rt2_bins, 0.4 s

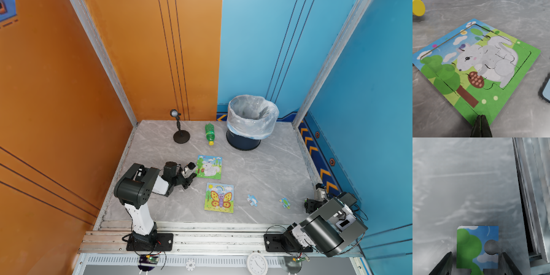R 161 -471 14, 42 -9 -90, -23 -97 0, 46. L 326 122 18, 49 -71 -51, -83 -56 -1, 0. Camera -122 48 897, 64 1 -77, 1 -100 -1

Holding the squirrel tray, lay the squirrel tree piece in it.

0 129 128 128 128 128 128 154 129 129 128 128 128 128 255
